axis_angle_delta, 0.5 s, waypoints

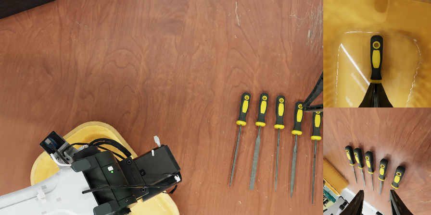R 388 -219 66, -23 46 -86, 6 -87 -48, 41. L 202 120 27, 14 23 -96, 84 -54 -1, 6. Camera 144 0 756, 28 5 -96, 18 -98 0

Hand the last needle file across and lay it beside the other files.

right position: -2.6 7.2 4.0; rotation: 0.52 -0.79 0.33 2.1; gripper: 4.2
left position: 0.1 -0.4 5.5; rotation: -0.65 -0.44 -0.62 10.8; gripper: 0.0
